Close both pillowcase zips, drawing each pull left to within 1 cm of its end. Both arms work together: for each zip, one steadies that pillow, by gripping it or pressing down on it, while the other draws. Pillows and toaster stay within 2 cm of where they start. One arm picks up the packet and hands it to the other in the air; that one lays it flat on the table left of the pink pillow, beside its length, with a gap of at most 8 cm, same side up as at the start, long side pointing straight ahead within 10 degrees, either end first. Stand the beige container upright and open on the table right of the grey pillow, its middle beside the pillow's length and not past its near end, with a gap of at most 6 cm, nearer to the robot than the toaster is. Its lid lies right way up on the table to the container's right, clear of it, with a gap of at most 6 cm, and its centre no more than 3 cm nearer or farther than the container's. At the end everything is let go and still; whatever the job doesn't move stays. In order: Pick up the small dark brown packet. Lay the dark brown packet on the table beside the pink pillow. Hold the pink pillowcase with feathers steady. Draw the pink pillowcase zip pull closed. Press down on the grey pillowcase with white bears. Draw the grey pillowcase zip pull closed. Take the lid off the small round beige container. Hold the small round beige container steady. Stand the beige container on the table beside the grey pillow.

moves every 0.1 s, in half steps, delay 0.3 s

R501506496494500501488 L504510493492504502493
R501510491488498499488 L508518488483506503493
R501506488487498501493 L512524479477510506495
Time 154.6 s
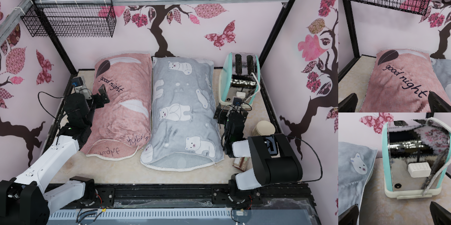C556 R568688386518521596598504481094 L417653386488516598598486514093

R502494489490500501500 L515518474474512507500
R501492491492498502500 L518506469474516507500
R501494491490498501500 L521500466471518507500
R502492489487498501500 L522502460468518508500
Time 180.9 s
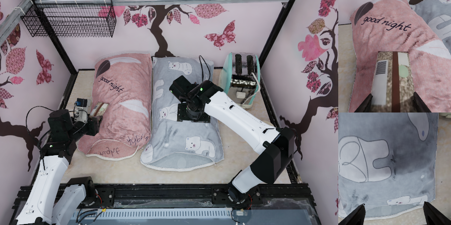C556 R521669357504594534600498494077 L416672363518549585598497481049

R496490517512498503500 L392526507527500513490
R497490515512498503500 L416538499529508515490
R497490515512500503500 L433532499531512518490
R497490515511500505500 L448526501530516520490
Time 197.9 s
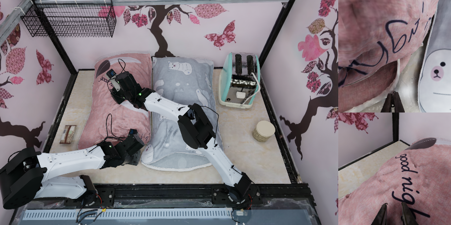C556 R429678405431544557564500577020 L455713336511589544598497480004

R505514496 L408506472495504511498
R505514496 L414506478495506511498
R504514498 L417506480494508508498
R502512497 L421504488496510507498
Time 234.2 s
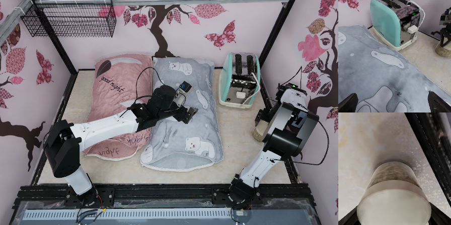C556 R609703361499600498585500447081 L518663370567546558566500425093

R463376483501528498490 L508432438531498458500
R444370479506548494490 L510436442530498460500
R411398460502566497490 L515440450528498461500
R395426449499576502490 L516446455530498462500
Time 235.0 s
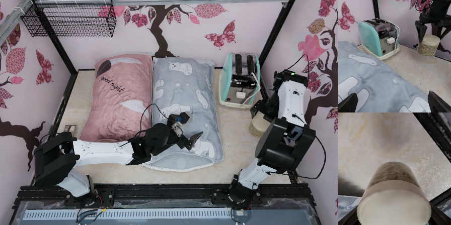C556 R593679355500600500568500426081 L522666347578518560561502421093

R408494462494600527490 L537496474527496477500
R410496466493598529490 L536492471528496476500
R422498469494584527490 L540494469528496476500
R433498474494572523490 L544496467528498476500
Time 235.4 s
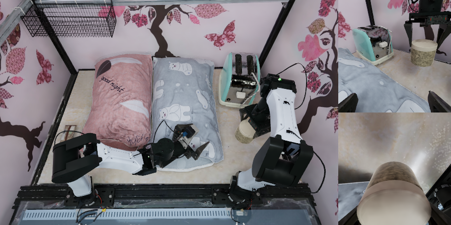C556 R576676347492600500533502406081 L529672340580508560560508420093

R451498484495554518490 L546494468526498476500
R463498490496540514490 L546490471524498478500
R478500500496526509490 L538484475519498479500
R487500505497516508490 L532484481516498484500
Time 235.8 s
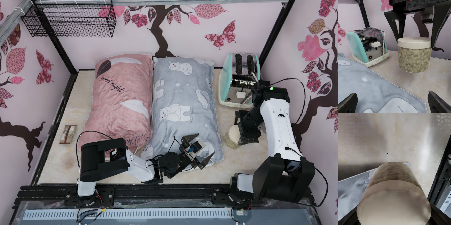C556 R564676341483598503497502400081 L535683334581501559558515420093

R492500509498510506490 L518476491510498485500
R494500508499506504490 L508468498507498486500
R494500508501504506490 L503464502504498486500
R494500508 L503466502503498488500
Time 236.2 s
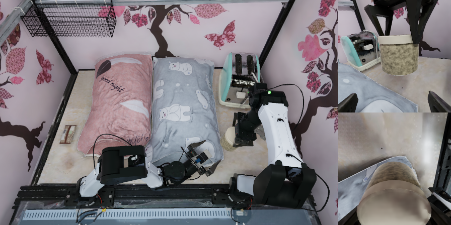C556 R562676339481598504485501401081 L542688329582494558557520421093

R494500508 L505470503504498491500
R493498510 L506472502504498491500
R495498511 L505472503504498491500
R495498511 L505472503502498489500
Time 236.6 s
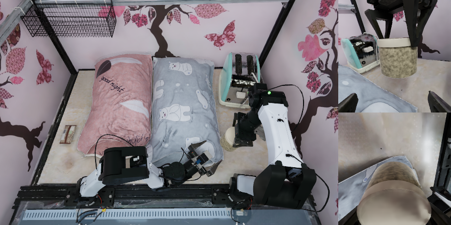C556 R561676339481598504483501401081 L542687329581492558558520421093

R495498511 L505474503502498489500
R495498511 L504474501502498489500
R495498511 L504474501502498489500
R496498509 L505476503503498492500
R497500508 L505476503503498492500
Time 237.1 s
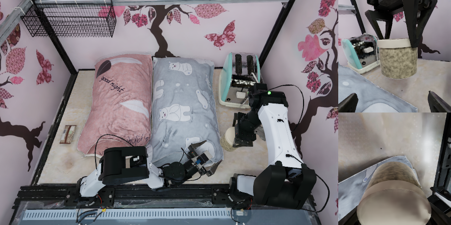C556 R561676339480598504483501401081 L542687329581491557558520421093

R500500507 L506478502503498492500
R501500506 L506478502503498492500
R501500506 L506478502503498492500
R501500506 L506478502503498492500
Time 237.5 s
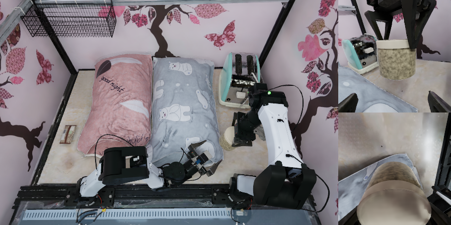C556 R561676339479598505483501401081 L542686329581491558558520421093

R501500506 L506478502501498491500
R501500506 L503480502502498494500
R501500506 L502488501
R499498504 L500492500
R499498504 L500492500
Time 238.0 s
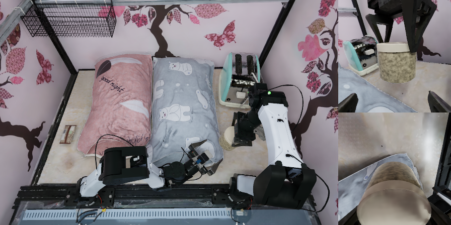C556 R561676339479598505483501401081 L542685329581489558559520422093

R501496503 L501492498
R501496503 L501492498
R501496503 L501492498
R501496503 L501492498
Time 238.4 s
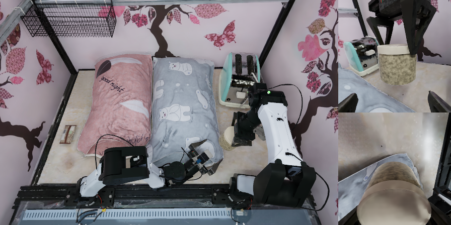C556 R561676340478598504483500402081 L542685329580489558559520422093

R501496503 L501492498
R501496503 L501492498
R501496503 L501492498
L501492498
L500494500
L500494500
L500494500
L499496502
L513502506
L527508511500502500500
L543514522
L551526527498502506500
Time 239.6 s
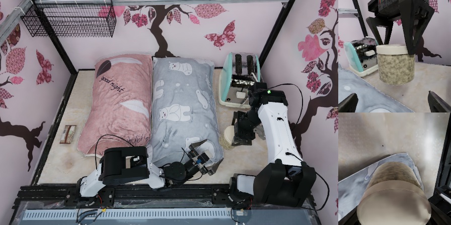C556 R561676340478598505483501402081 L543684329580488558560519422093

L550530533498502511500
L546530536498502511500
L543528533497502512500
L541528532497502512500
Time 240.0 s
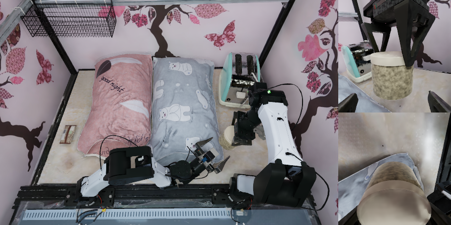C556 R561676340478598505483501402081 L549682331580484558560517422093

L538526530497502512500
L538524530498502511500
L530526527496502509500
L525526524497502508500
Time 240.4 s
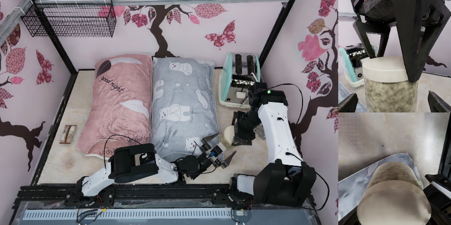C556 R561676340478598505483501402081 L556681336579484559561518423093

L515528517496504509500
L509528511496504509500
L504528508496504509500
L504524508497502508500
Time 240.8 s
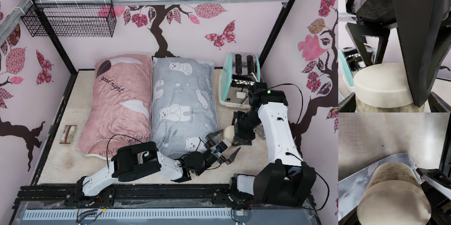C556 R561676340478598505483501402081 L560681339579484559561518423093

L503524507497502508500
L503524507497502508500
L503524507496502507500
L503524507496502507500
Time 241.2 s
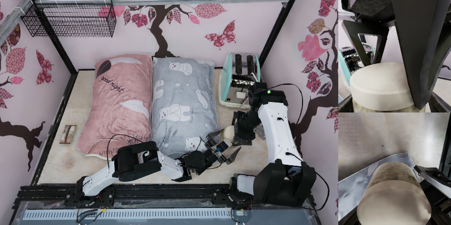C556 R561676340478598505483501402081 L561681340579485559561518423093

L503522507497502508500
L503522507497502505500
L503522507497502505500
L503522507497502505500
L503522507497502505500
L503522507497502505500
L503520507497502505500
L503514507
L502506504
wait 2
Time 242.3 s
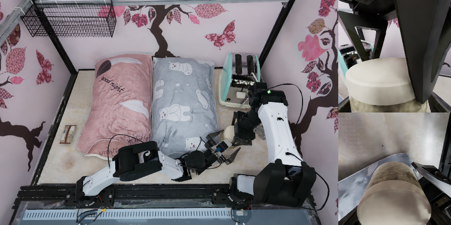C556 R561676340478598505483501402081 L561684340580487559560519422093

hold
hold
hold
hold
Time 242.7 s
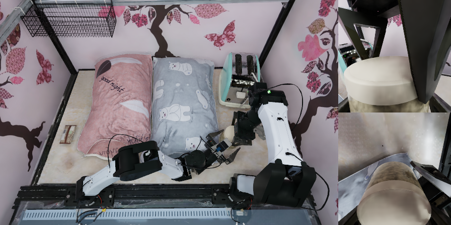C556 R561676340478598505483501402081 L561684340580487558560519422093

hold
L500498500500500500460
L500498500500500500460
L499498497500500500460
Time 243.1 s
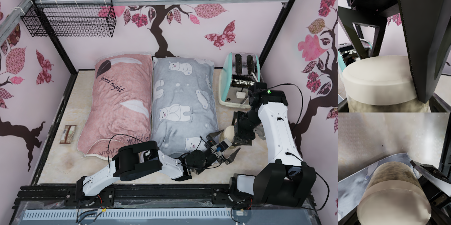C556 R561676340478598505483501402081 L561684340580488558559519422093

L499498497500500500460
L499498497500500500460
hold
hold
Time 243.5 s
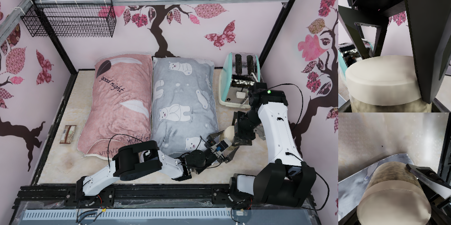C556 R561676340479598504483501402081 L561684341580488559560519422082

L499490497501500498490
L499482497502500494490
L499474497503500492490
L499464497502500489490
R500500500503484499490 L499466497502500489490
R500500500507466497490 L499466497502500489490
R500500500514436497490 L499466497504500491490
R501500498519410493490 L501466496502502489490
R501500498523392491490 L502466494502504489490
R502500497526384491490 L503468492501504488490
R502500497527378489490 L504468491501506488490
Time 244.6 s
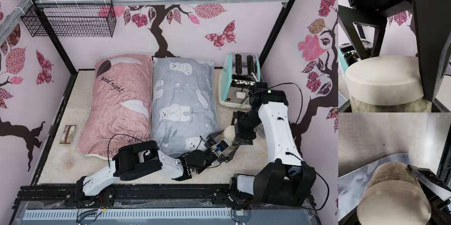C556 R561676340478597505493503400081 L561684341579488560561520423082

R502502497527378489490 L503468492499506487490
R502502497527380489490 L504470491499506487490
R501502498527382489490 L503470492499506490490
R501500498526384491490 L503470492499506490490
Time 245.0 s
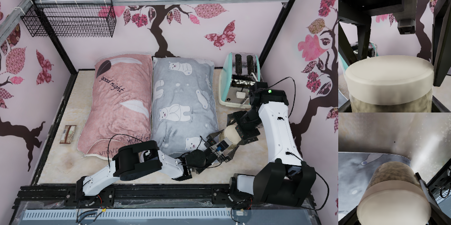C556 R561675340477597505540514409081 L561684342579487560561520424082

R501500498527384492490 L503470492499504490490
R500500500524392492490 L501470491499504490490
R500500500524398492490 L500468493501504488490
R497502498517424497490 L502462489503504488490
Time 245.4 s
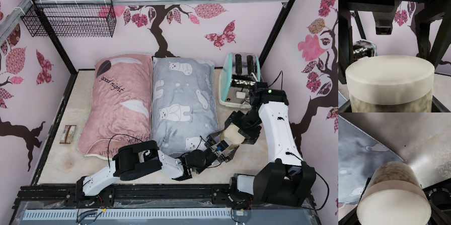C556 R561675340478597504580521444081 L561684341579487560561520423082

R496504495511444498490 L501456488504506486490
R502494487502466497490 L499444487506504480490
R506484480495478497490 L498432489507504476490
R519466482494490494490 L497426491508502474490
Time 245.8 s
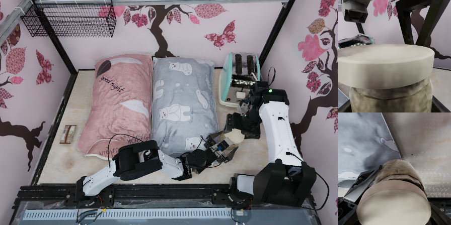C556 R561675340477597506596523485081 L561688342580493560560521423082

R530456484491498492490 L497426491508502474490
R574478504488524482490 L497424491508502474490
R613502523485546473490 L497424491508502474490
R644530529478564468490 L497438491506502477490
